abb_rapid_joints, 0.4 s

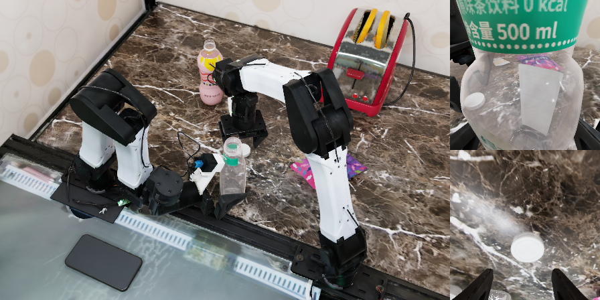R joints 55 119 92 -64 0 19, 225 13 43, -3 -2 -100, 59 -81 0, 62. L joints -99 109 12 80 -56 -13, 96 -10 69, 75 -65 -15, -66 -75 -2, 94. Camera -448 -230 929, 57 25 -79, 39 -92 0
T_ROB_R: MoveAbsJ [54.9,119.2,92.3,-64.4,-0.1,18.6], vmax, fine, tool0;
T_ROB_R: g_MoveTo 61.5;
T_ROB_L: MoveAbsJ [-98.9,109.1,12.4,80.0,-56.3,-13.2], vmax, fine, tool0;
T_ROB_L: g_MoveTo 94.2;

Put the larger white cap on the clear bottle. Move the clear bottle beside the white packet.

T_ROB_R: MoveAbsJ [54.3,121.2,91.1,-60.0,0.1,14.5], vmax, fine, tool0;
T_ROB_R: g_MoveTo 60.3;
